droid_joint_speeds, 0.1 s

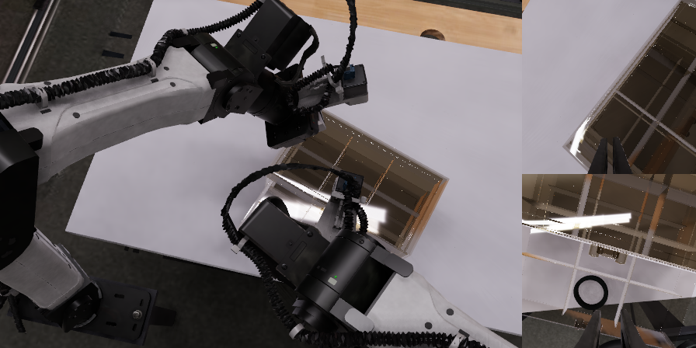R joints 63 62 41 -63 20 67, 130 -104 103, 35 -6 -93, -10 -99 3, 19. L joints -35 99 67 -26 22 32, 313 -63 119, 19 -59 -78, -96 -30 -1, 6. Camera 14 -40 709, 33 7 -94, 20 -98 0

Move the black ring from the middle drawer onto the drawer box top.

[-0.02, -0.03, 0.01, 0.02, -0.02, -0.05, 0.81, 0.01, -0.01, 0.00, -0.02, 0.01, 0.01, 0.93]
